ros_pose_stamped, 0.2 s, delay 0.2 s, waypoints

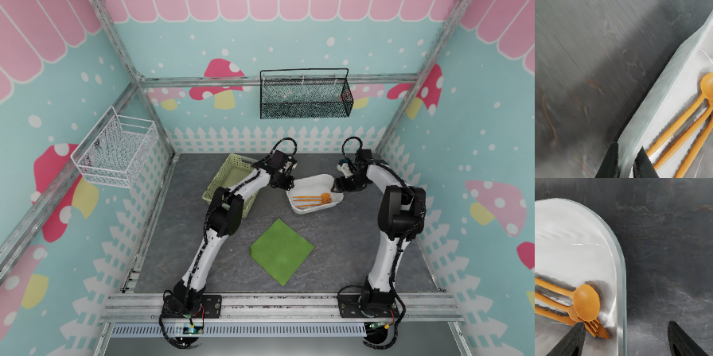R 459 -289 55, 25 30 -92, 25 -94 -23, 70. L 489 -67 46, 26 -54 -80, -58 -75 32, 13. Camera -123 44 884, 62 0 -79, 0 -100 0
right_pose: {position: {x: 0.4588, y: -0.2887, z: 0.0547}, orientation: {x: -0.974, y: -0.110, z: -0.143, w: 0.136}}
right_gripper: {position: 0.0705}
left_pose: {position: {x: 0.4888, y: -0.0666, z: 0.0462}, orientation: {x: 0.911, y: -0.263, z: 0.212, w: 0.237}}
left_gripper: {position: 0.0130}

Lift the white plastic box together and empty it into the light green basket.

right_pose: {position: {x: 0.4573, y: -0.2830, z: 0.0441}, orientation: {x: -0.975, y: -0.112, z: -0.136, w: 0.139}}
right_gripper: {position: 0.0703}
left_pose: {position: {x: 0.4885, y: -0.0658, z: 0.0425}, orientation: {x: 0.910, y: -0.265, z: 0.216, w: 0.236}}
left_gripper: {position: 0.0000}
